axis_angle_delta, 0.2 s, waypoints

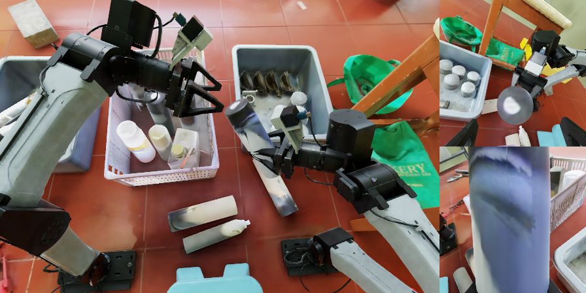R 242 -121 246, 39 83 -40, 83 -50 -26, 46. L 309 -25 355, -20 -93 -29, -87 4 48, 94. Camera 45 -1 717, 39 -6 -92, -6 -100 4

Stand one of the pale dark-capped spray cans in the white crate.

right position: 0.4 0.6 3.1; rotation: 0.30 -0.91 0.27 7.3; gripper: 0.1
left position: -0.8 -0.6 0.1; rotation: -0.29 0.95 0.12 1.2; gripper: 9.5
